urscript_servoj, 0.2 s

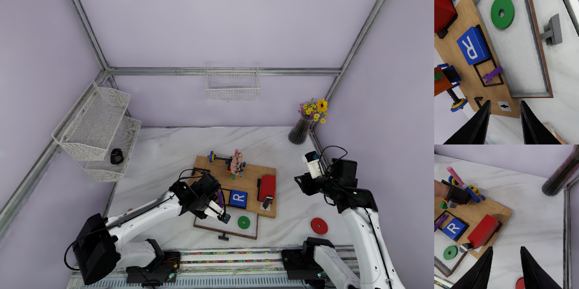R joints -9 49 51 -49 -20 -19, 254 -283 218, 68 23 -70, 31 -95 0, 41. L joints -50 73 52 -46 -2 76, 187 88 116, 26 -27 -93, -77 52 -37, 47. Camera -119 71 883, 63 -2 -77, -2 -100 1
servoj([-0.1556, 0.8500, 0.8936, -0.8637, -0.3429, -0.3345]) # right
rq_move(144) # right
servoj([-0.8662, 1.2778, 0.9065, -0.8112, -0.0332, 1.3183]) # left
rq_move(128) # left

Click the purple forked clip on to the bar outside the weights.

rq_move(143) # right
servoj([-0.9248, 1.3412, 0.9266, -0.8105, -0.1159, 1.5128]) # left
rq_move(131) # left
